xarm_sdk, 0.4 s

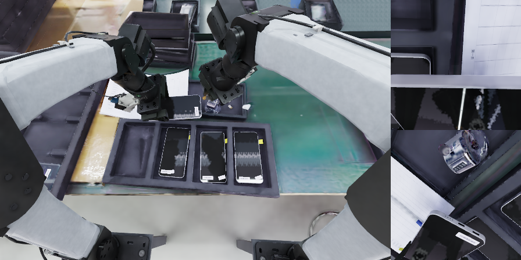R 376 -9 154, 23 33 -91, -75 -54 -39, 11. L 371 117 102, 17 -31 -93, 98 9 15, 76. Camera 50 2 551, 48 4 -88, 4 -100 -3
right.set_servo_cartesian([376.0, -8.9, 153.5, -157.1, 7.1, -51.2])
right.set_gripper_position(99)
left.set_servo_cartesian([371.1, 117.3, 101.8, 170.8, 19.0, 92.5])
left.set_gripper_position(699)

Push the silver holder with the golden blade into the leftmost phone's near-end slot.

right.set_servo_cartesian([372.1, -13.6, 143.2, -158.4, 7.3, -53.7])
right.set_gripper_position(0)
left.set_servo_cartesian([367.3, 116.6, 97.0, 171.9, 19.1, 94.9])
left.set_gripper_position(550)
